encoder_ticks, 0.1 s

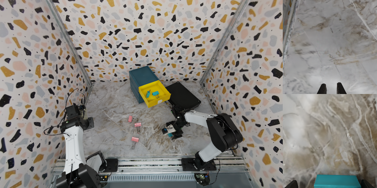R joints 21 94 45 -43 -22 -90, 198 -159 23, -16 33 -93, 93 37 -3, 74. L joints 26 57 48 -56 5 11, 214 398 163, 44 12 -89, 26 -97 0, 11. Camera -123 51 877, 64 0 -77, -1 -100 -1
2289,3119,2555,1564,1799,1028,74,2349,2691,2598,1416,2102,2168,11

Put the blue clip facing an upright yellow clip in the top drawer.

2291,3119,2554,1590,1794,1045,74,2349,2691,2598,1416,2102,2168,10
